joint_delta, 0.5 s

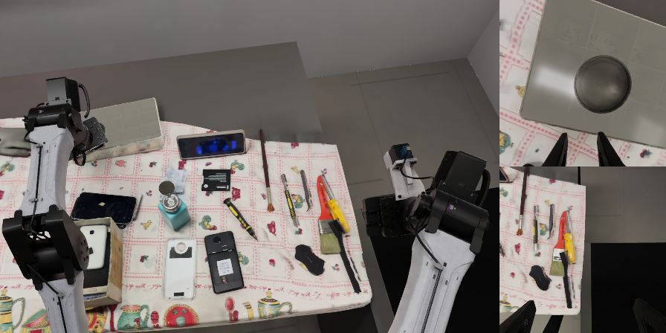R joints -37 72 73 -67 -17 -34, 253 -359 224, 48 0 -88, 0 -100 0, 94. L joints 1 148 143 -65 -2 -20, 577 244 72, 34 4 -94, 35 -93 8, 30. Camera -9 -51 958, 47 -8 -88, -16 -99 0

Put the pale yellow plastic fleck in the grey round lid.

R500500500500500500501 L503433434364519263491
